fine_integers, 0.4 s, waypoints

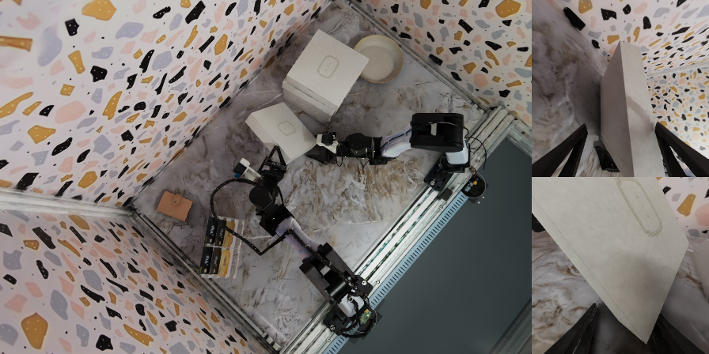R 420 -54 13, 82 45 -34, 48 -88 -1, 66. L 499 80 124, 50 -84 -20, -13 -30 95, 89. Camera 367 282 1164, 10 -13 -99, -79 -62 0
42041,-5377,1347,-22897,-5757,-15942,6598,49940,7979,12406,17889,2463,5741,8875

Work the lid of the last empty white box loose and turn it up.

41980,-4657,2317,-22556,-5803,-16121,6574,50256,8221,11834,18029,2680,5873,8816
